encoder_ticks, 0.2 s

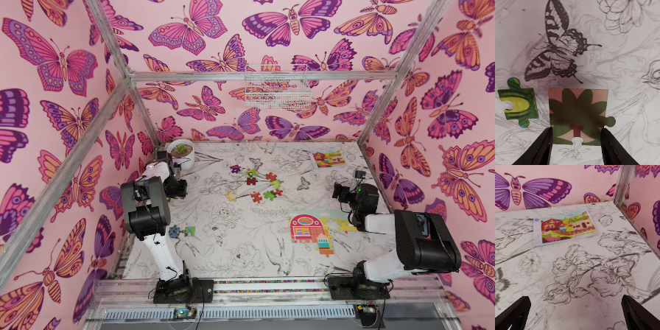R joints -8 87 21 41 1 2, 379 -357 94, 90 -13 -42, -16 -99 -3, 92. L joints 13 110 76 -48 2 13, 372 386 47, 14 -1 -99, 1 -100 1, 49. Camera -137 90 879, 63 -1 -77, -2 -100 0
1960,3032,2292,2509,2054,2066,92,2200,3300,2917,1499,2073,2194,49

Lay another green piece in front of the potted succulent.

1960,3032,2292,2509,2054,2066,92,2215,3310,2903,1533,2077,2219,45
